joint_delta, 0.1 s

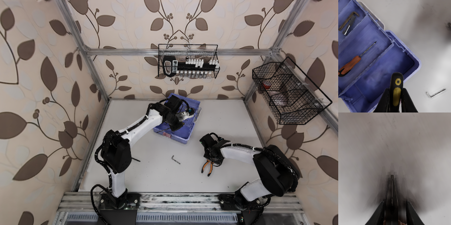R joints 32 88 39 -33 18 61, 235 -212 15, 27 -18 -95, -50 -87 2, 30. L joints -39 109 99 -52 7 30, 358 -4 188, 29 -39 -87, -92 -37 -14, 16. Camera -127 45 885, 64 1 -77, 1 -100 -1

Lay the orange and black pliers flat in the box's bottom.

R499514495524502498483 L512579580499510662484
